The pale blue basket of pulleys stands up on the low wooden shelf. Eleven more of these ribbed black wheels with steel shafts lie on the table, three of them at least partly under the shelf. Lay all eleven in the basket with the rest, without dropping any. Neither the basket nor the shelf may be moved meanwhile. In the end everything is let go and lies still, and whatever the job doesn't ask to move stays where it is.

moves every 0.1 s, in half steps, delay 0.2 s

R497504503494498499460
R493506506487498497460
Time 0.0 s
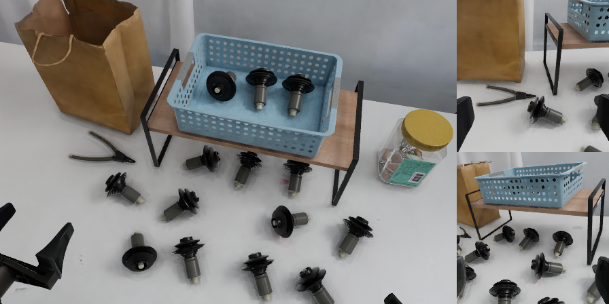C555 R540632281471513595595514527100 L426637316531519593595499469100

R488512511474496494471
R483514514465494492490
R472522521454490488500
R465532527445488486500
R458540531439488486500
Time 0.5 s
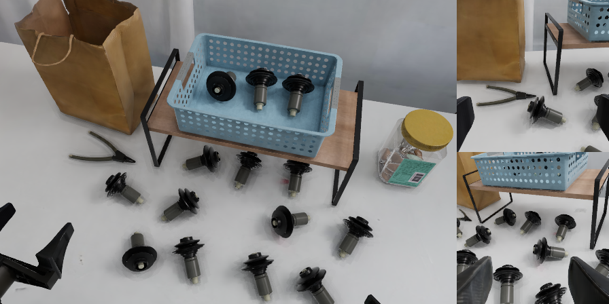C555 R538635282469528591595515528058 L426637316531519593595499469100

R456546531439490484500
R452552532439492484500
R452558532440492481500
R450564532443492477500
R448566533444492472500
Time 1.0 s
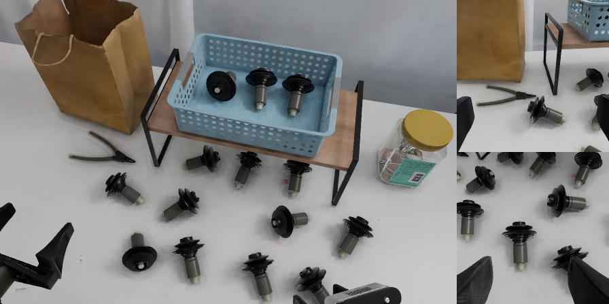C555 R529644288468567567594517528058 L426637316531519593595499469100

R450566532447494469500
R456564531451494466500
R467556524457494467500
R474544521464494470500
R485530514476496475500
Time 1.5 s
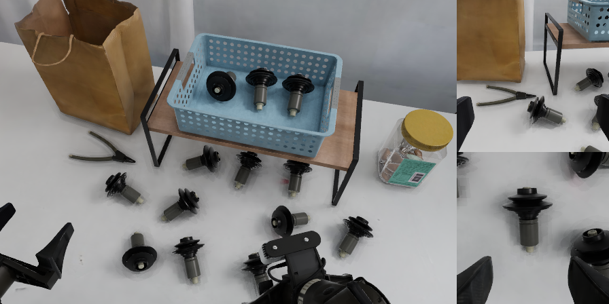C555 R519658294482592533596509528057 L426637316531519593595499469100

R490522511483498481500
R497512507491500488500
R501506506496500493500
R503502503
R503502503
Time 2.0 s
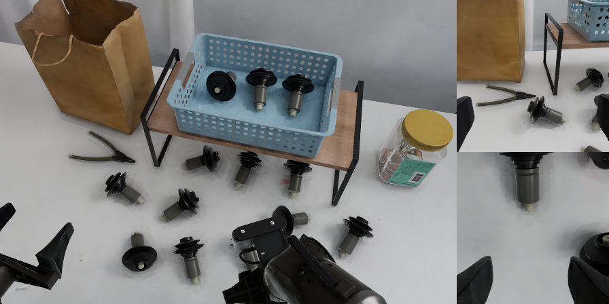C555 R516663296493598519596501529057 L426637316531519593595499469100

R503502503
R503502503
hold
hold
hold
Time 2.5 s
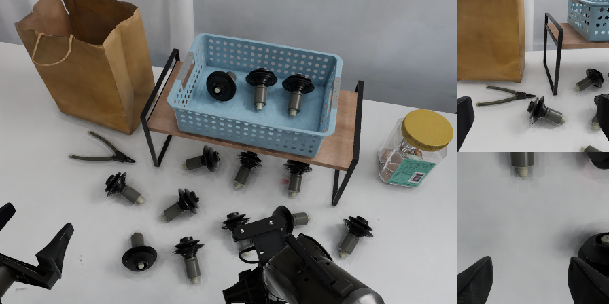C555 R516664296495598519596500530057 L426637316531519593595499469100

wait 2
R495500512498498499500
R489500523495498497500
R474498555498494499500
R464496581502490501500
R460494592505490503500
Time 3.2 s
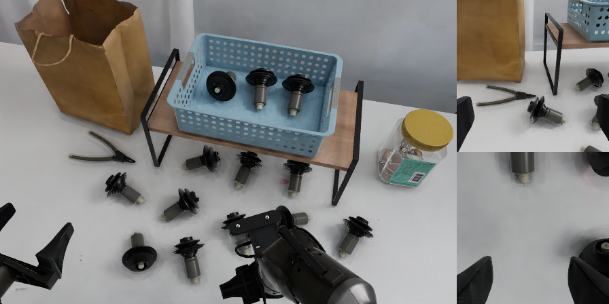C555 R514664299496598518595498530057 L426637316531519593595499469100

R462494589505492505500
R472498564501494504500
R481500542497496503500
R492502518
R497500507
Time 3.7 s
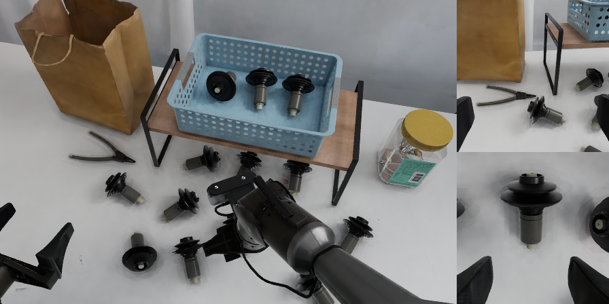C555 R507663316494598520593498536057 L426637316531519593595499469100

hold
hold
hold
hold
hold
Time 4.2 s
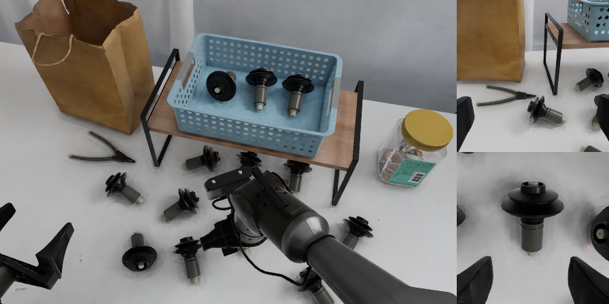C555 R506664318494598518593499537057 L426637316531519593595499469100

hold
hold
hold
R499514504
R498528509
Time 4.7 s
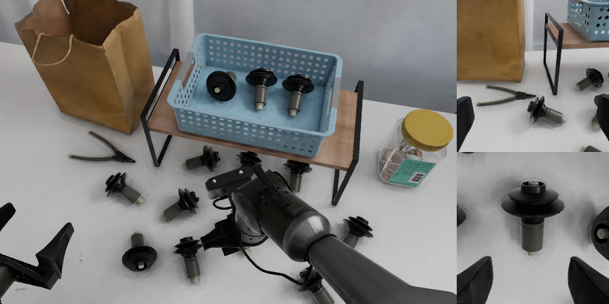C555 R506664318493598518593500537057 L426637316531519593595499469100

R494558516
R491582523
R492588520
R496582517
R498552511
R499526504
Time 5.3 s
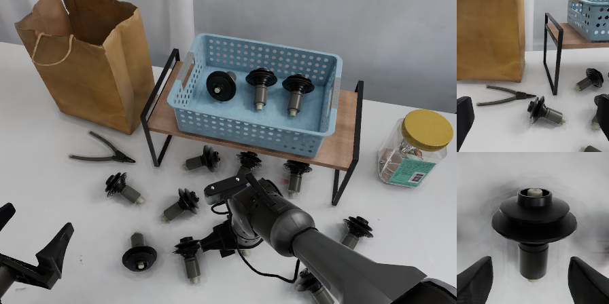C555 R505676321493598517593500537057 L426637316531519593595499469100

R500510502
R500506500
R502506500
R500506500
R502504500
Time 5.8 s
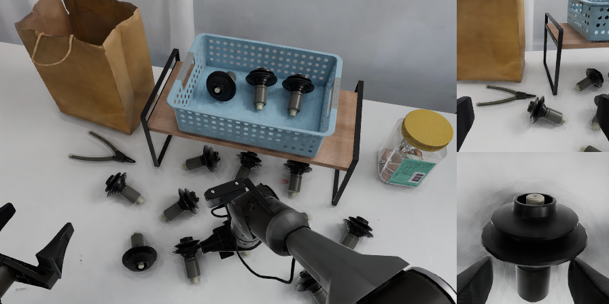C555 R505680322493598517593500536057 L426637316531519593595499469100

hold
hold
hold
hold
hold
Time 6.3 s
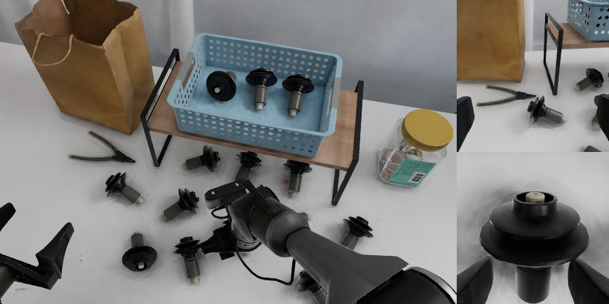C555 R505681322493598518593500537057 L426637316531519593595499469100

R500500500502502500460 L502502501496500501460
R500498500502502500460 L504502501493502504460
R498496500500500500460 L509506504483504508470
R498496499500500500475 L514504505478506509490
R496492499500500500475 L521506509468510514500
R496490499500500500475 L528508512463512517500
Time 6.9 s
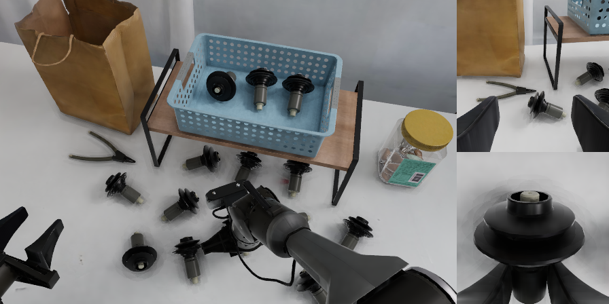C555 R505681322494598518593499536026 L426638316531524592595500468058

R497466497 L535514516458514520500
R497440497 L538516520456516523500
R495396505507496503490 L544520522455516525500
R490360517514494505490 L549520523454518523500
R487332532522490507490 L555524524456520523500
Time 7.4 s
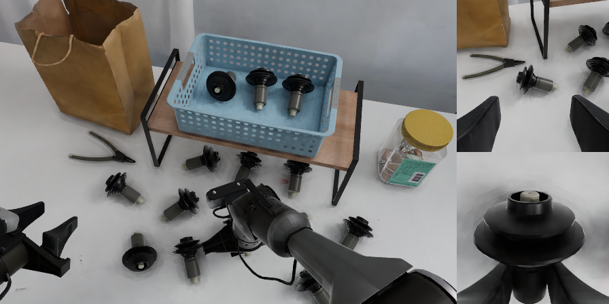C555 R506678321495598517593499536026 L432641319533552579591504460057

R488318538527488508490 L559526525456522523500
R494316543529490510490 L566528527458522522500
R500314545531492509490 L570530528460522522500
R511320557534504513490 L573534532462524523500
R518324566537514516490 L575538531462524523500
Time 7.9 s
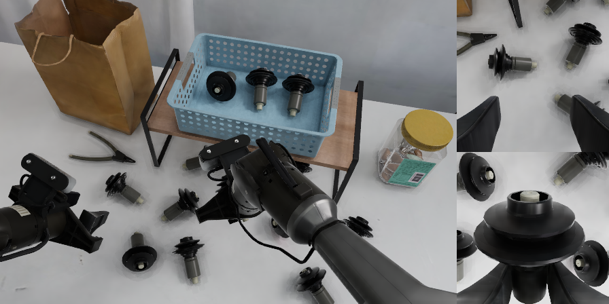C555 R504648328489595530592498540026 L443646324530579554584504446057

R534348591535536525490 L577542531465528525500
R544368609532556531490 L577546531465530527500
R548408614520570542490 L575546529466532529500
R547444610512576549490 L572548528466534531500
R538470590502572553490 L561542523470532530500
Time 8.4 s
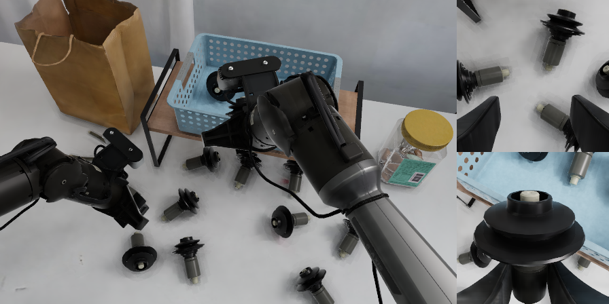C555 R508619346485584553598505521026 L458654332521594527572503431057

R530478575497568556490 L551538517472530529500
R521480555496556550490 L537530510477526524500
R514478540497548546490 L528524506482522521500
R506478525500534533490 L517516502488518517500
R502478516500524527490 L513510501491514513500
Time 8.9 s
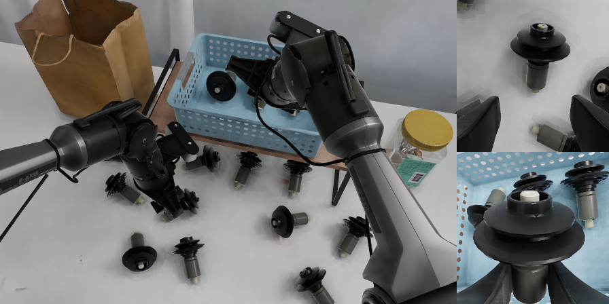C555 R515617363487580559589535472026 L469662337507600506557501418057

R498476509502512516490 L506506499494508508500
R497476503504504509490 L501504498495504505500
R498476500505500505490 L501502496
R498478500505500505490 L501502496
R498478500505500503490 L501502496
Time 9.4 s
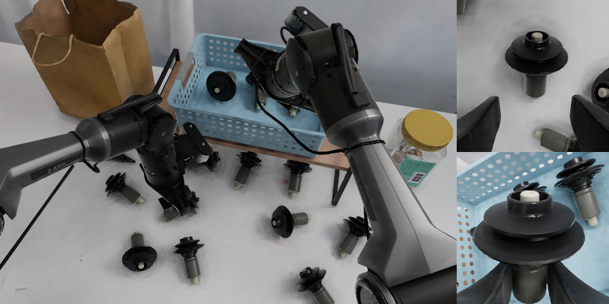C555 R516617366486580559580544459026 L471664338502600502552500415057

R498478500505500503490
R498478499
R498482499
R498486499
R500488498
